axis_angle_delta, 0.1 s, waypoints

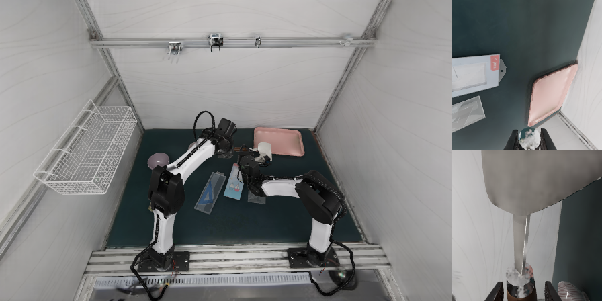R 443 -41 182, 99 3 -14, -14 2 -99, 35. L 447 22 183, 50 -31 -81, 84 -8 54, 18. Camera -136 63 877, 64 -2 -77, -2 -100 0

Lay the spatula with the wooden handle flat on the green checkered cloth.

right position: 0.0 0.5 0.0; rotation: -0.38 0.02 0.93 1.6; gripper: 3.5
left position: 0.0 0.0 0.0; rotation: -0.45 -0.86 0.24 0.4; gripper: 0.6
